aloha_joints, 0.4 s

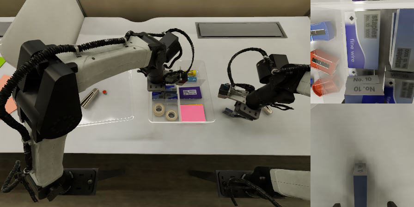R joints -4 89 49 -47 -6 -65, 255 -311 45, 6 11 -99, 88 -48 0, 46. L joints -42 130 105 -55 -2 49, 360 -4 49, 15 -9 -98, -99 -1 -15, 29. Camera 51 1 548, 42 1 -91, 1 -100 -1
[-0.731, 2.264, 1.829, -0.965, -0.027, 0.847, 0.31, -0.075, 1.549, 0.857, -0.827, -0.110, -1.141, 0.49]

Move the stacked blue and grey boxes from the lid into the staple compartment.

[-0.721, 2.239, 1.766, -0.898, -0.021, 0.852, 0.15, -0.059, 1.591, 0.841, -0.782, -0.110, -1.118, 0.49]
